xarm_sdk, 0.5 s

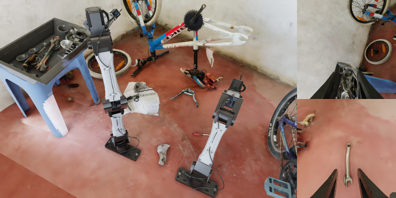R 606 -269 47, 68 -13 -72, -18 -98 1, 45. L 241 426 580, 75 64 -15, 23 -47 -85, 45. Camera -431 -162 983, 62 30 -72, 43 -90 -1
right.set_servo_cartesian([605.8, -269.2, 46.6, 179.5, -43.8, -9.9])
right.set_gripper_position(412)
left.set_servo_cartesian([240.7, 426.3, 579.7, -99.8, -30.2, -44.4])
left.set_gripper_position(415)

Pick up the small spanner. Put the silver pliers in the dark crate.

left.set_servo_cartesian([291.4, 382.2, 533.7, -110.4, -36.8, -45.3])
left.set_gripper_position(418)
